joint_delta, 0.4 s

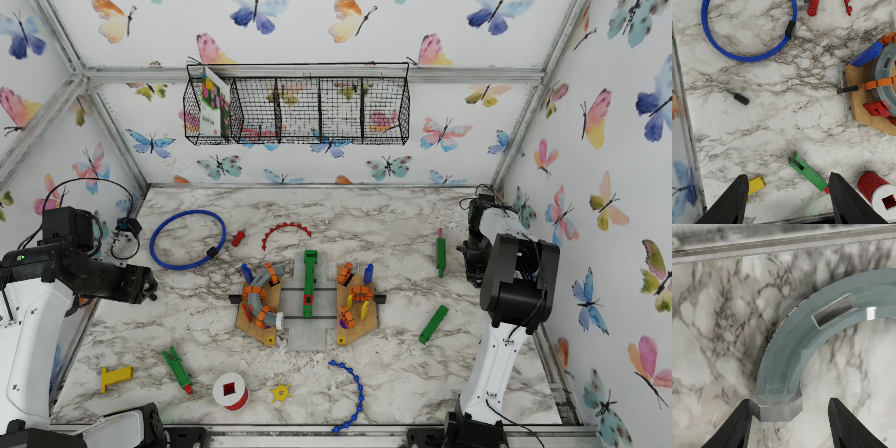R joints -13 125 93 -57 14 82, 394 -431 35, -2 -22 -98, -100 10 0, 58. L joints 13 67 72 -71 10 21, 249 335 234, 42 -7 -91, -17 -98 0, 60. Camera -122 -60 883, 63 0 -78, 0 -100 0

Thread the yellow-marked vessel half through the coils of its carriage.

R494508490541508478501 L500500500500500500501
